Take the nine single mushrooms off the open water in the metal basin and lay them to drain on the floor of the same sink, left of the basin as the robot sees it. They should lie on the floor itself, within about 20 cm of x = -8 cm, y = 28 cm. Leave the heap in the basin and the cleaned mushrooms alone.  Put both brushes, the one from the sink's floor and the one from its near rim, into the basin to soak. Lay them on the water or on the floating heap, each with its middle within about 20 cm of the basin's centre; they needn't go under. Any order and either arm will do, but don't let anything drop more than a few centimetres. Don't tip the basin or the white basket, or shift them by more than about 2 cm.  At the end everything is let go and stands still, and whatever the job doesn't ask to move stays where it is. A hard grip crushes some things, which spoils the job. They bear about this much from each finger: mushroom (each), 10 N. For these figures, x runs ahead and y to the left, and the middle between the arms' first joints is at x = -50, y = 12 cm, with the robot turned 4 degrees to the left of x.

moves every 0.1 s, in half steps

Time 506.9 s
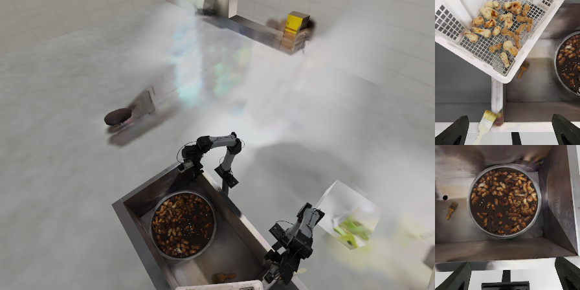C554 R463788403466589470439503579092 L568786269462587470437499578092

R500516493499500502460
R498530486498500503460
R490578470499500502466
R487612455500500500484
R489642449504502495492
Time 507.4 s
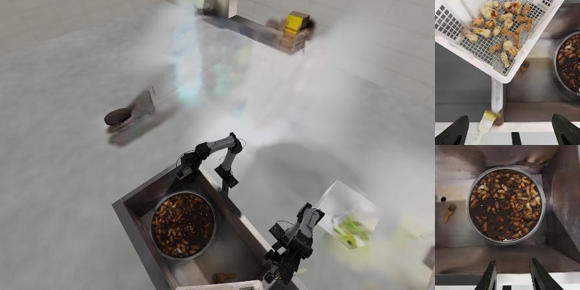C554 R459803397465588468437503577037 L568786269462587470437499578092

R487652450504504495500
R486654452505506494500
R488660453507508490500
R488664453510506487500
R489664454511506488500
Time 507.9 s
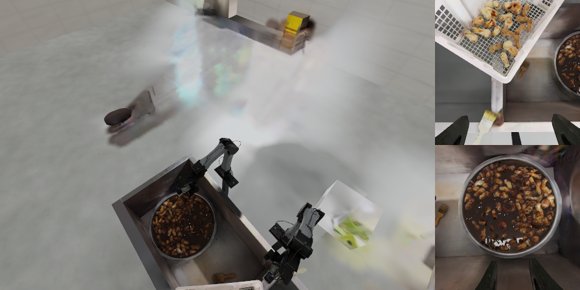C554 R455836385468590470437503578037 L568786269462587470437499578092

R487662455511506488500
R489662454513506490500
R489662454513506490500
R491662456513506490500
R491662456513506490500
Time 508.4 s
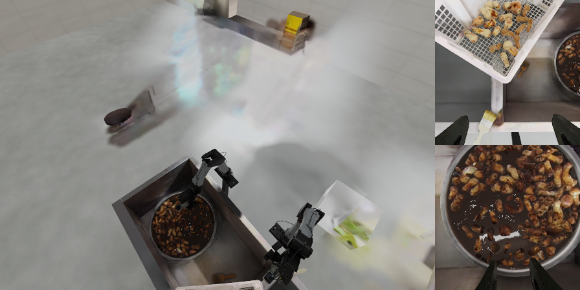C554 R452872374474594478438502578037 L568786269462587470437499578092

R485656451510506493500
R471646438505504496500
R468642433
R471636438502504501500
R477630445
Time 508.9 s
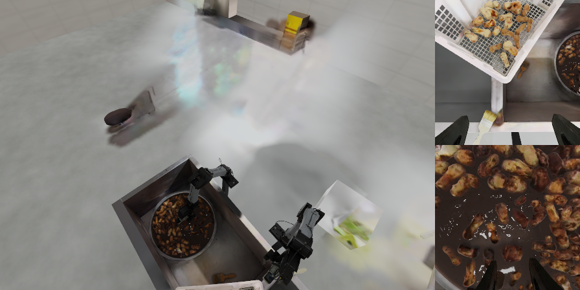C554 R448905364479596482439501579037 L568786269462587470437499578092

R478608453
R477588457
R481562468
R483544472
R489522482
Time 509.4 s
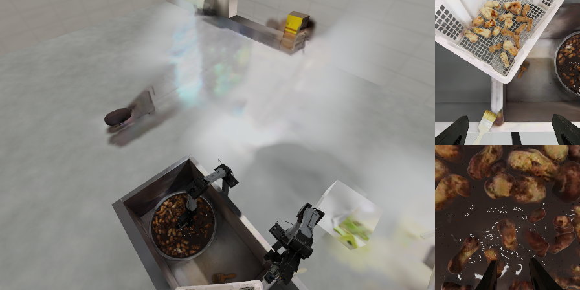C554 R445921359479596483439500579037 L568786269462587470437499578092

R492510484
R494504488
R494504488
R494504488
R494504488
R497504490
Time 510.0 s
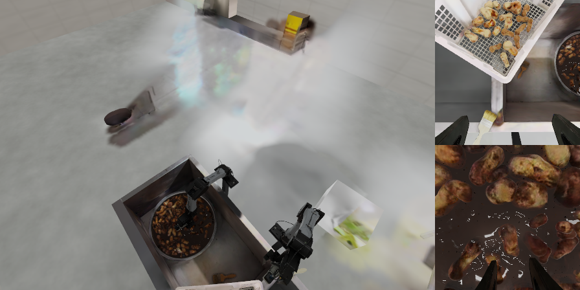C554 R444922358477596483440500580037 L568786269462587470437499578092

R500504497
hold
hold
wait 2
R499514494
R500528487
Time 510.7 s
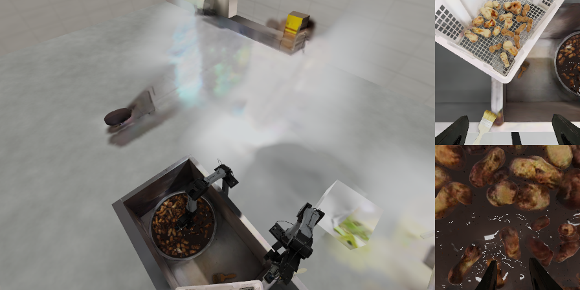C554 R444923357477596482440500580037 L568786269462587470437499578092

R498546486
R495556486
R493548490
R493536492
R495514494
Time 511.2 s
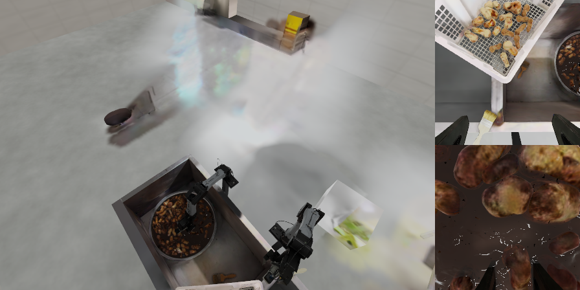C554 R443933355477596483440500580036 L568786269462587470437499578092

R495502496
hold
hold
R498498499500500500485
R498498499500500500485
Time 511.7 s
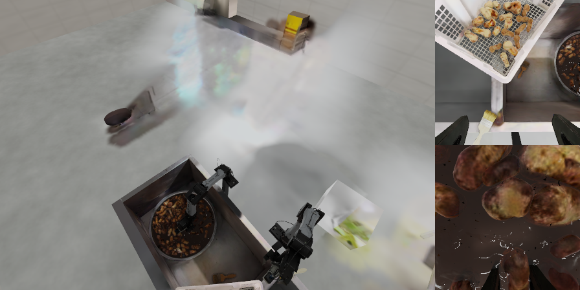C554 R443934354477596483440500580026 L568786269462587470437499578092

R498498499500500500492
hold
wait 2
R500500500500500500494
R500498500500500500494
hold
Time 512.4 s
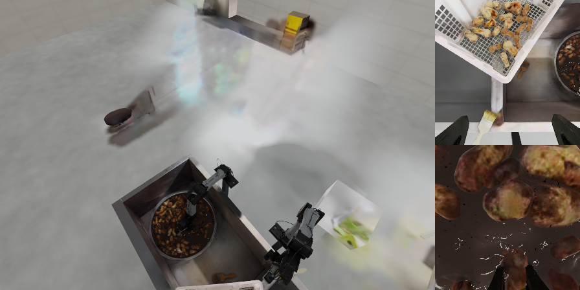C554 R443933354477596483440500580020 L568786269462587470437499578092

R500500500
R493472492499500502500
R486444485495500504506
R497422488496500502500
R505402486
R510408483496500502500
R516428485
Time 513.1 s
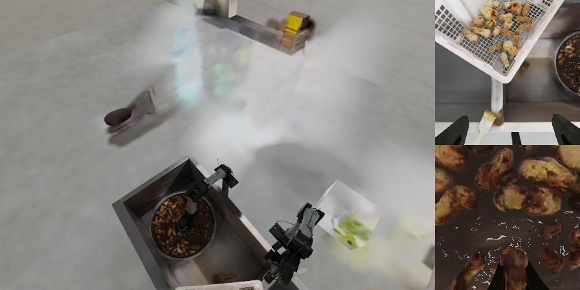C554 R445924354477596483440500580020 L568786269462587470437499578092

R514456491
R510470497
R501474498
R496472495
R496472495
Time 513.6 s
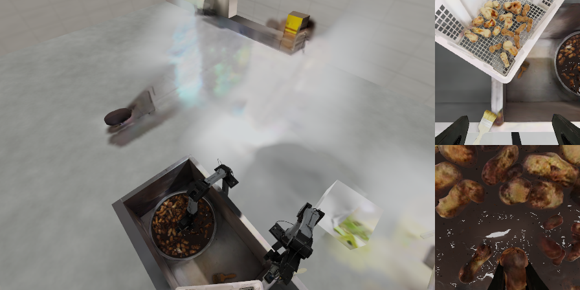C554 R447923354478596483440500580020 L568786269462587470437499578092

R495470494
R494474491
R496482492
R501494498
R503502502
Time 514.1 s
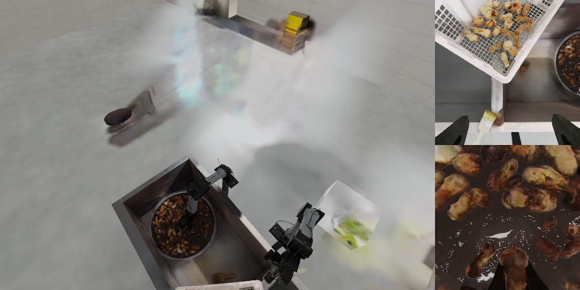C554 R446919353477596482440501580020 L568786269462587470437499578092

R503502502
hold
hold
R507474490499500502500
R513448480498500503500
R546428462496498505500
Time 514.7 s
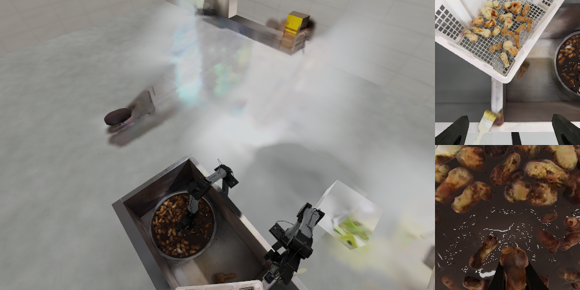C554 R449915352477596483439500580020 L568786269462587470437499578092

R574420448494496505500
R614444449499490502500
R637470451503488500500
R646504460507482498500
R646524463508476499500
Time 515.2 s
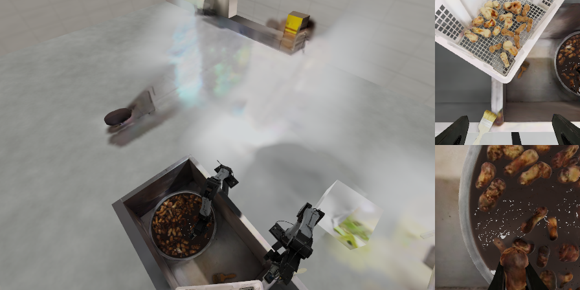C554 R476906340479596480429499570020 L568786269462587470437499578092

R639538462507470500500
R636552463507466500500
R630582468509464502500
R624604469509464502500
R609626475508464503500
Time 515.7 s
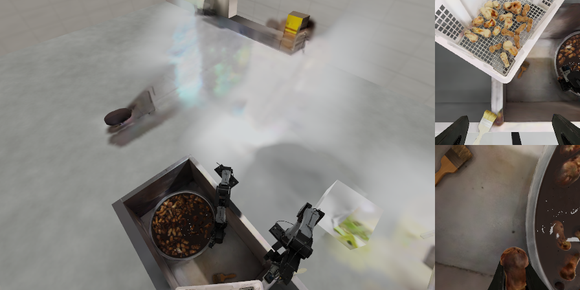C554 R506915330484596478413497549020 L568786269462587470437499578092

R597638478506464502500
R571652486505470504500
R552662497505472504500
R528652503505480504500
R511640508505486504500
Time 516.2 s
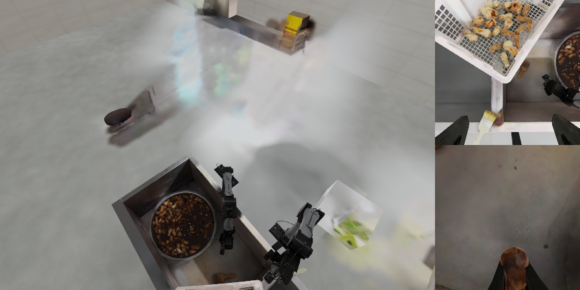C554 R519942326487596477406495533020 L568786269462587470437499578092

R498614506503490502500
R495594504502494501500
R492574504
R491564508
R490552517504496501500
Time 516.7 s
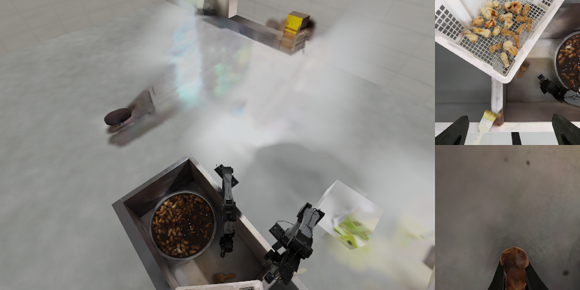C554 R520954323487596475405496531020 L568786269462587470437499578092

R492542524507496500500
R492538527507496500500
R493534525504496501500
R493534525504498501500
R494536528506498499500
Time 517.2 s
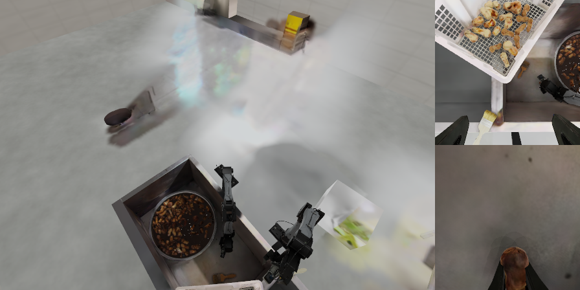C554 R520956324487596476405495530020 L568786269462587470437499578092

R495530524
R497516510
R496502495
R497496488
R498498493
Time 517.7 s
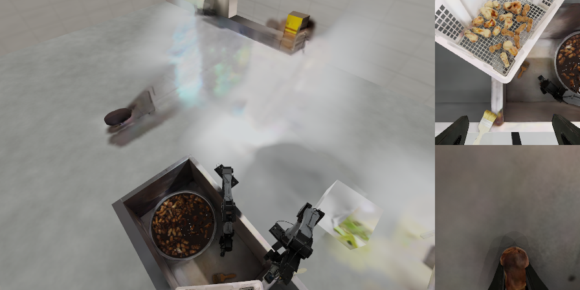C554 R519959326487596477405494529019 L568786269462587470437499578092

hold
hold
hold
R502498501500500500514
R502498501500500500512
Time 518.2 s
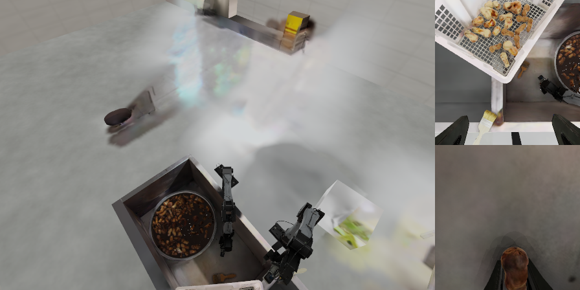C554 R519959326488596477405495529028 L568786269462587470437499578092

R501470488497500500506
R502440474494500501500
R503406470493500500500
R504370448487500500500
R497332448487512500506
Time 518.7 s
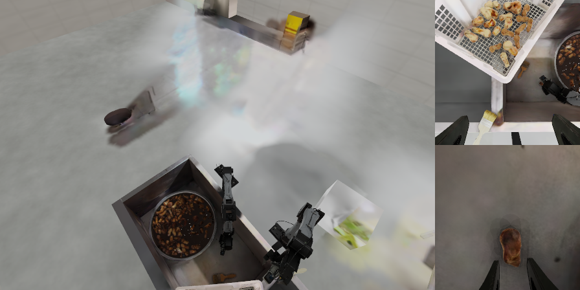C554 R519950327488597478405494529032 L568786269462587470437499578092

R489312462488526499506
R464324491494556498500
R442342511497582498500
R414380528499602502500
R401406535496610505500
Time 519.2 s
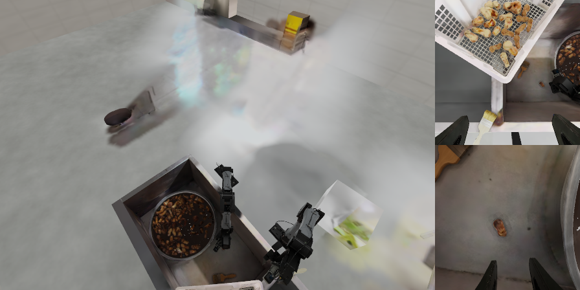C554 R511921328483597485422496562037 L568786269462587470437499578092

R389438541493614510500
R384454547492614514500
R370468552488614519500
R359470551486612522500
R355480549486592522500
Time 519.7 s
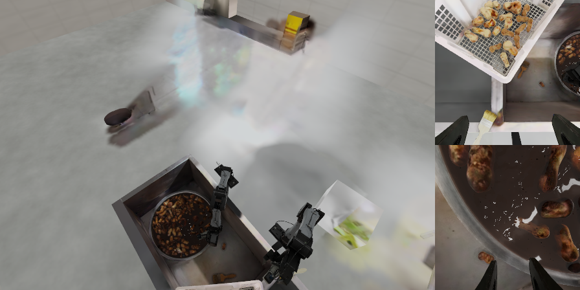C554 R487918338472596499481495598037 L568786269462587470437499578092

R354490547489572522500
R379506541492544517500
R400520532498522513500
R441532525503508510500
R470536520505502506500
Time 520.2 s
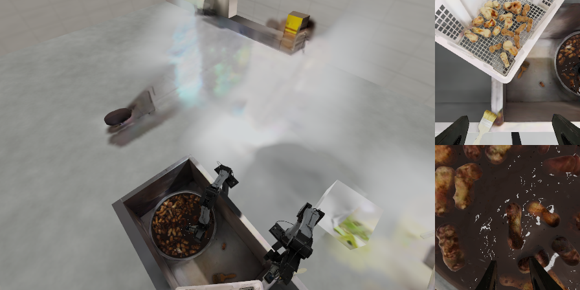C554 R466921345466594502507501600037 L568786269462587470437499578092

R487522510505498506500
R491508506505498506500
R490500503505498506500
R490498503504500505500
R491500506505500506500
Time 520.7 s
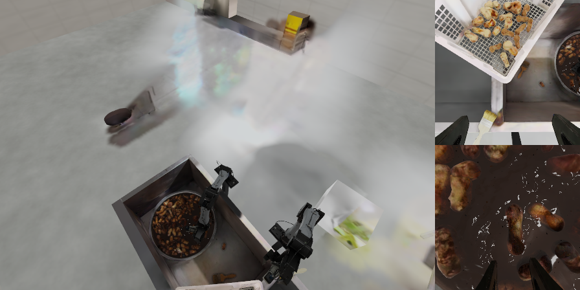C554 R465922345466594501506501600037 L568786269462587470437499578092

R493500510505500506500
R494500508505500504500
R497502508
R498502506
R499500504
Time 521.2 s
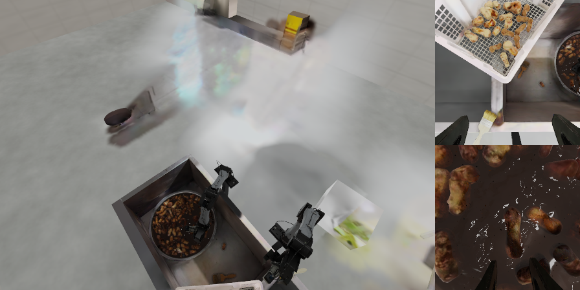C554 R464923345464593503506499600037 L568786269462587470437499578092

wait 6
R496514502
R491528506
R487548510
R483560510
R484550505
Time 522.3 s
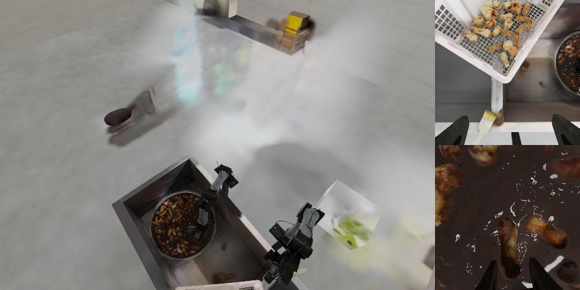C554 R462930348464593505507498600037 L568786269462587470437499578092

R487538500
R495518494
R499508492
R500504493
R500504493
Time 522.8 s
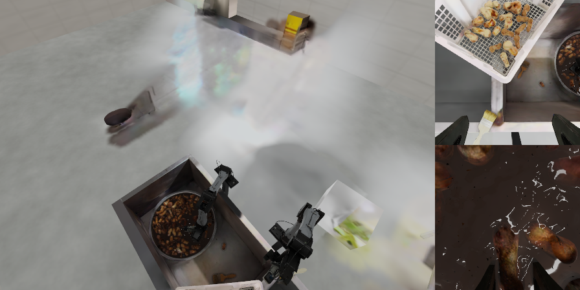C554 R460933348464593505507498600037 L568786269462587470437499578092

R500504493
R502504497
R504504498
R504504498
R504502498
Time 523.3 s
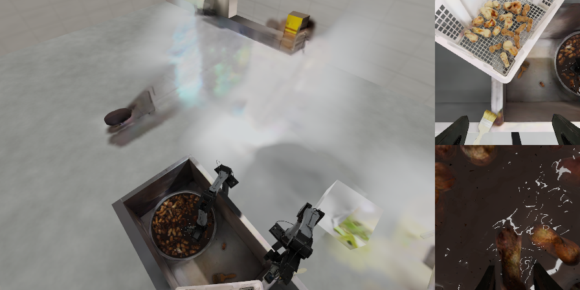C554 R460933348464593504506498600037 L568786269462587470437499578092

R504502498
hold
hold
R501500498500500500486
R500500500499500502486
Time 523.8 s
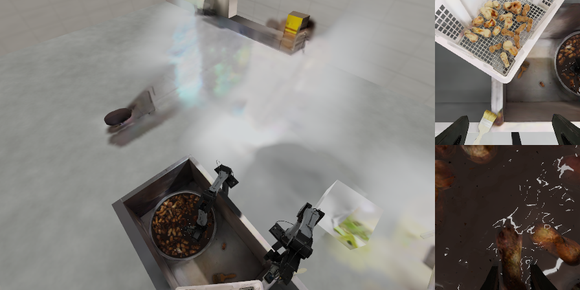C554 R460933347464593503506499600027 L568786269462587470437499578092

R500500500499500502493
hold
R504500505
R504500505
R504500505503500500494
R502500507503500500494
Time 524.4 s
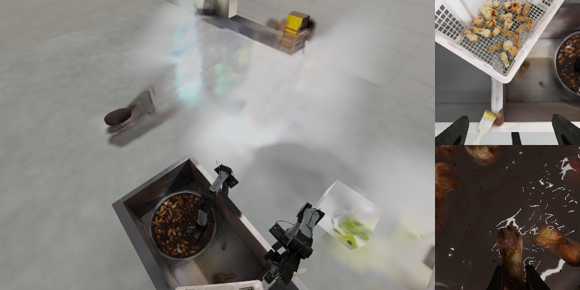C554 R460933347464593502506500600021 L568786269462587470437499578092

R502500507
R501500506
R498474496499500502500
R494448485496500502500
R499426484
R501406476495500504500
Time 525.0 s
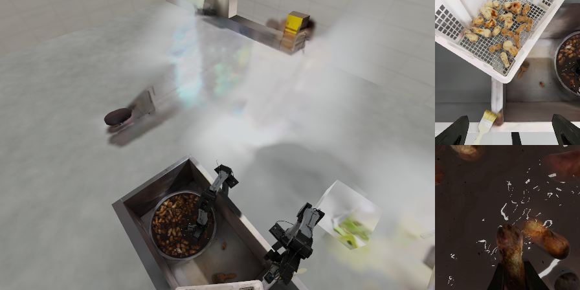C554 R462931351466594506506496600021 L568786269462587470437499578092

R501408468494502505500
R505420464492500504500
R503442467491502506500
R497458475494502505500
R494464475494502505500
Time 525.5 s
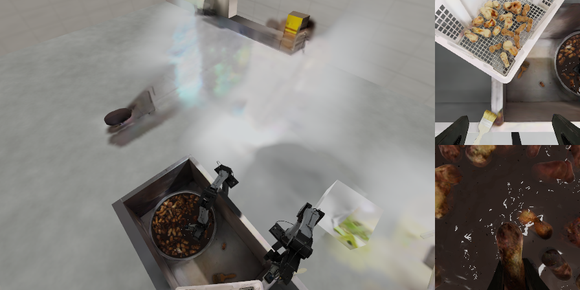C554 R464924350466594506506495600021 L568786269462587470437499578092

R491464473491502506500
R489464472491502506500
R491464473494502505500
R491466473494500505500
R491476476494500505500
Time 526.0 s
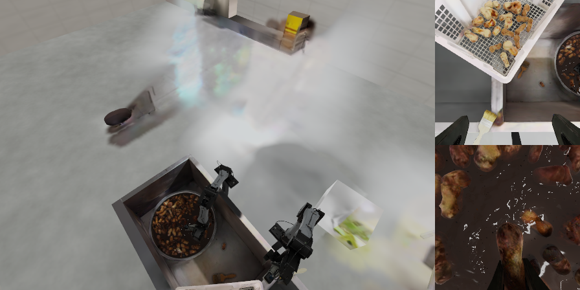C554 R463921348465594505506497600021 L568786269462587470437499578092

R494486485495500504500
R496496495
R497498498
R497498498
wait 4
R505474486496500502500
R514448475495500504500
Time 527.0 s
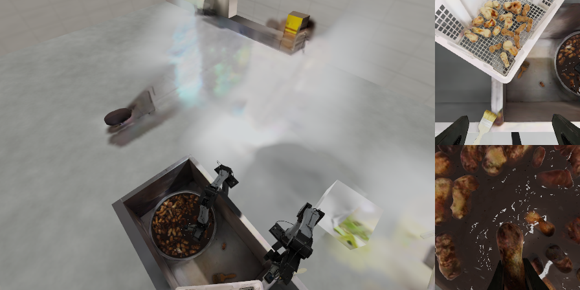C554 R463918346464593503507500600021 L568786269462587470437499578092

R555434464497490498500
R596436462503478492500
R633482470512454481500
R651522476518434473500
R645550487519416469500
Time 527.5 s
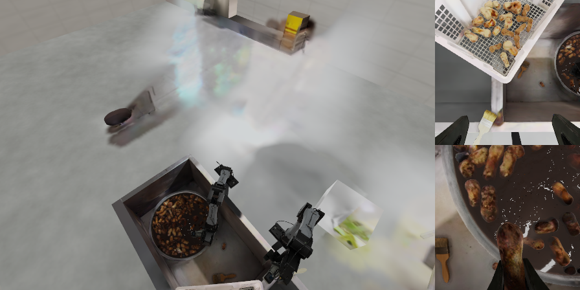C554 R482907333468594493482501598021 L568786269462587470437499578092

R634560489517406468500
R622570492515400471500
R616578493511396473500
R615594504511392476500
R616604513510390477500
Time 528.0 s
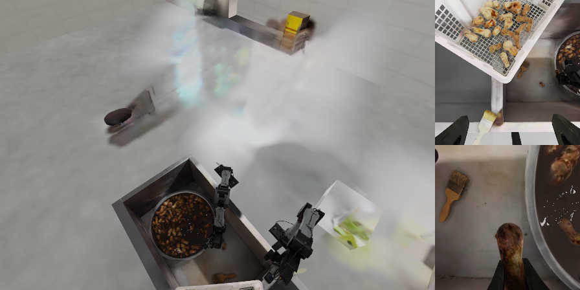C554 R503913324487597479429506571021 L568786269462587470437499578092

R616608513503388482500
R616606505496388485500
R620614501492388487500
R624622496488388489500
R625636494487402490500
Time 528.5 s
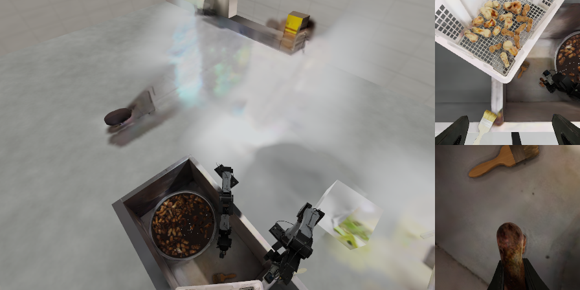C554 R522929316507594466401512513021 L568786269462587470437499578092

R624646496488414493500
R606646503495442494500
R586638510502462494500
R556614515508480493500
R537596521509488494500
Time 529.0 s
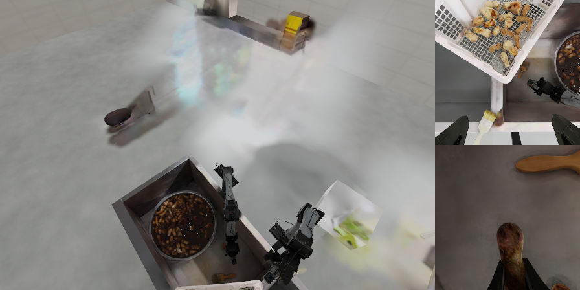C554 R538949309516591463402511483021 L568786269462588470437499578092

R525578527510492493500
R520572533510494493500
R519562542510494493500
R517556548512494494500
R514550551512494494500
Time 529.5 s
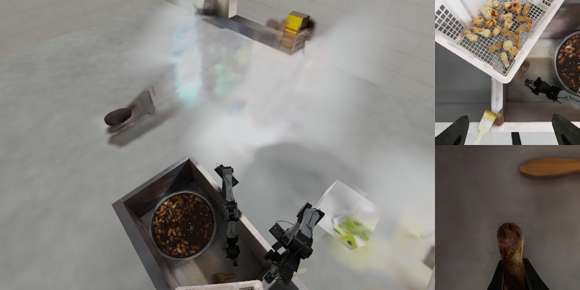C554 R539953306517591462402511482021 L568786269462588470437499578092

R514548548512494494500
R513548550512494494500
R513548550512494494500
R511544546512494494500
R510528533509496494500
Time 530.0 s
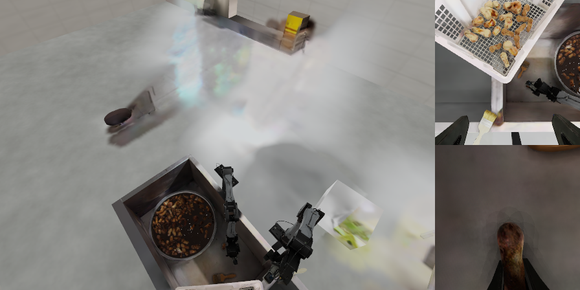C554 R540959312519593467403513482021 L568786269462588470437499578092

R507510510
R505494494
R502494494
hold
hold
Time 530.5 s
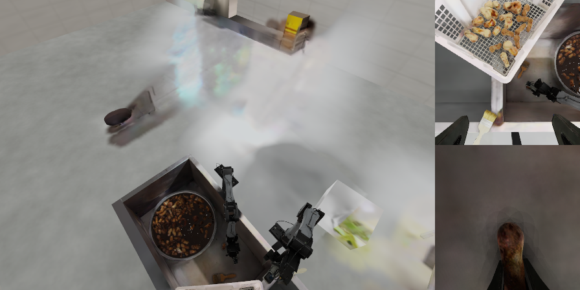C554 R541959312521592468403515481021 L568786269462588470437499578092

hold
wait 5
R498498499499500502512
R498498499499500502512
R499466484494500501506
R499434469492500501500
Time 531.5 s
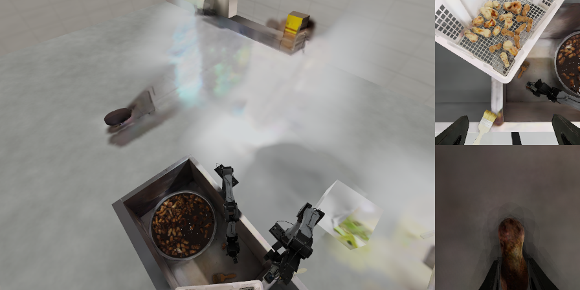C554 R541959315521593469403515481032 L568786269462588470437499578092

R492398464490500500500
R486364449484500501500
R462340464484504501500
R440332490487506500500
R405350523496520502500
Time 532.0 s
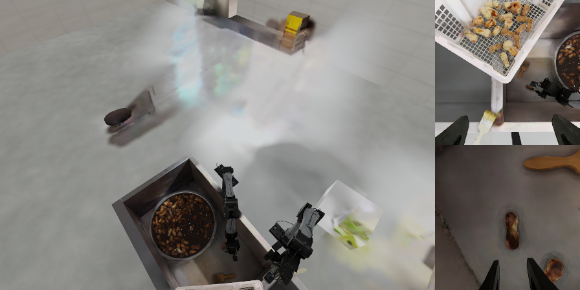C554 R537935315520592467403514481032 L568786269462588470437499578092

R381368541502530504500
R367394557504546508500
R358410568506560512500
R348430575506572515500
R338444578504580515500
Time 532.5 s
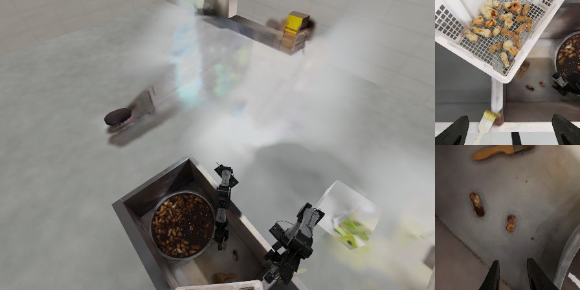C554 R512916331506595469401510511032 L568786269462588470437499578092

R331460580500584517500
R328472588498584519500
R332490596500574517500
R336502601499566514500
R348508595498548513500
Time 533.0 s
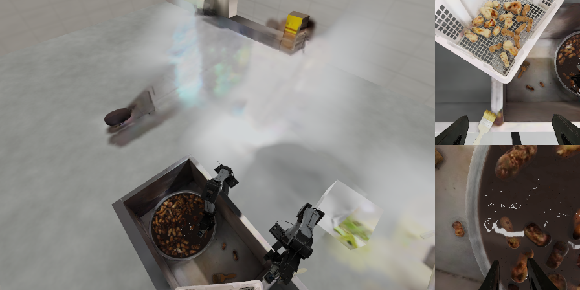C554 R480915350484594471417503555032 L568786269462588470437499578092

R359512587497532510500
R390528572502516507500
R419546564505504504500
R455554539
R474548515
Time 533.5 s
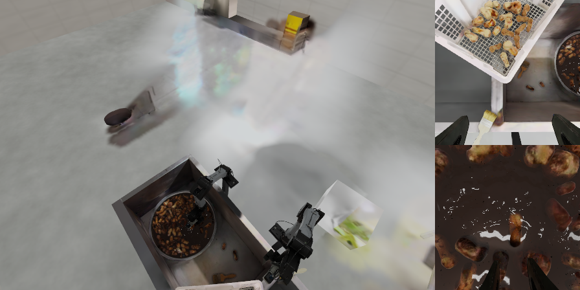C554 R461920362477594474424499565032 L568786269462588470437499578092

R484530501
R488516499
R492510504
R491510506
R491510506
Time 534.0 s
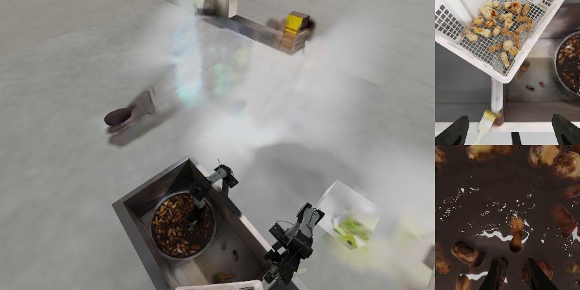C554 R460921361477593473422499563032 L568786269462588470437499578092

R491510506
R495510506
R498506503
R499504502
hold
